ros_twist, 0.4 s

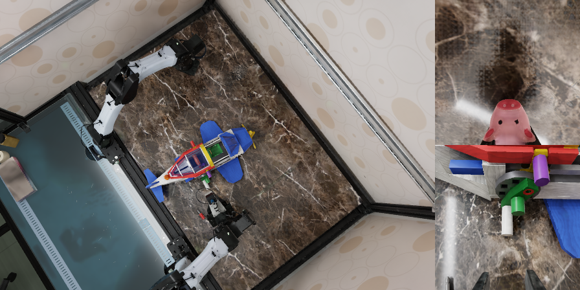R 232 -176 96, 10 70 -71, 99 -13 2, 31. L 478 356 33, 11 5 -99, 49 -87 1, 21. Camera 262 -157 1346, 9 12 -99, 81 -59 0

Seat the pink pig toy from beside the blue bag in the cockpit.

right_twist: {linear: {x: 0.000, y: 0.000, z: 0.000}, angular: {x: 0.00, y: 0.00, z: 0.00}}
right_gripper: {position: 0.030}
left_twist: {linear: {x: -0.048, y: -0.120, z: 0.139}, angular: {x: 0.00, y: 0.00, z: -0.30}}
left_gripper: {position: 0.017}
